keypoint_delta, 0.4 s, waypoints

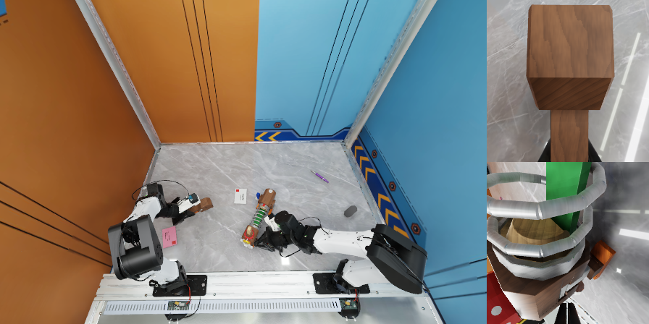R 42 839 247, -79 61 -1, 60 78 -18, 3. L -245 840 389, 55 78 29, 38 8 -92, 22. Camera 892, -1 78 63, 100 2 0

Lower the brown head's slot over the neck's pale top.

R477499498504501526498494525 L500500500492498520509502479
